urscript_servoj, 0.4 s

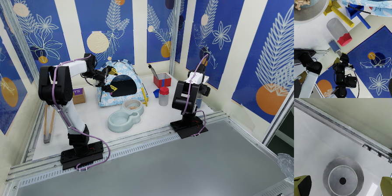R joints -46 37 31 -43 7 9, 133 -480 127, 34 -56 -76, -85 -52 0, 72. L joints -22 79 67 -40 49 -94, 267 60 242, 9 -85 -52, 78 -27 57, 93. Camera -586 180 670, 78 -30 -55, -35 -94 0
servoj([-0.8111, 0.6407, 0.5380, -0.7546, 0.1242, 0.1564]) # right
rq_move(59) # right
servoj([-0.3876, 1.3800, 1.1723, -0.6938, 0.8504, -1.6339]) # left
rq_move(1) # left

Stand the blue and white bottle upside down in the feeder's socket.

servoj([-0.8310, 0.6869, 0.5063, -0.6960, 0.0890, 0.1251]) # right
rq_move(63) # right
rq_move(0) # left
